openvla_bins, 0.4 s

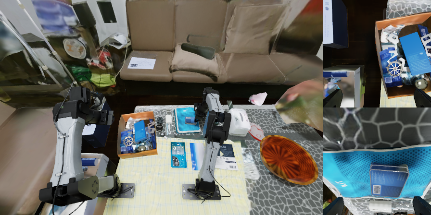R 248 59 928, -24 53 82, -9 83 -56, 88. L -296 60 650, 3 21 98, 100 1 -3, 92. Camera 838, -3 -64 -77

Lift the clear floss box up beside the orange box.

127 138 135 121 127 129 242 128 128 128 128 128 128 255
